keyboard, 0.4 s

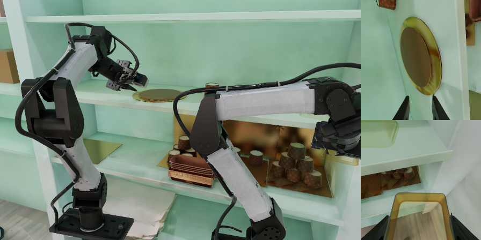R 402 277 573, 49 56 67, 82 -2 -58, 75. L -158 186 878, 51 56 65, -35 83 -44, 27. Camera 553, 0 34 94, 100 0 0

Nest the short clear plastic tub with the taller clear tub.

R> a3 r104 w3 i1 e5 l1 x1
